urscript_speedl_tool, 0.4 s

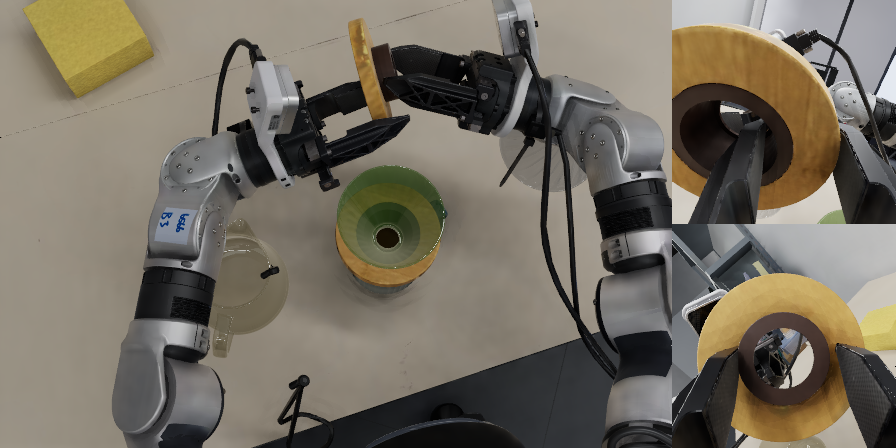R 50 698 328, -97 -19 17, 0 67 74, 52. L 45 689 294, 93 -19 31, 26 -25 -93, 33. Camera 925, 0 96 27, 100 0 0

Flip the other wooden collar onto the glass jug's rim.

speedl(in_tool([-0.001, 0.004, -0.001, 0.01, 0.00, -0.01]), a=5) # right
rq_move(33) # right
speedl(in_tool([0.002, 0.001, 0.002, -0.01, 0.00, 0.00]), a=5) # left
rq_move(255) # left
